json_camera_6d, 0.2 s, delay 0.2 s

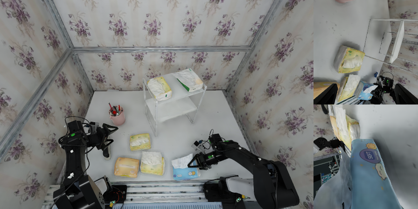R 190 333 775, -83 48 29, 54 50 68, 46. L -236 164 776, 62 -6 78, 42 -82 -39, 86. Camera 874, 1 -64 -77
{"right": {"position": [0.190, 0.333, 0.775], "rotation": [-0.179, -0.718, 0.673, 0.535, 0.502, 0.679], "gripper": 0.046}, "left": {"position": [-0.236, 0.164, 0.776], "rotation": [-0.664, -0.569, 0.484, 0.415, -0.820, -0.394], "gripper": 0.086}}

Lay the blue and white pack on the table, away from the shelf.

{"right": {"position": [0.197, 0.336, 0.796], "rotation": [-0.186, -0.758, 0.625, 0.515, 0.467, 0.719], "gripper": 0.075}, "left": {"position": [-0.236, 0.163, 0.776], "rotation": [-0.664, -0.570, 0.484, 0.416, -0.819, -0.395], "gripper": 0.086}}
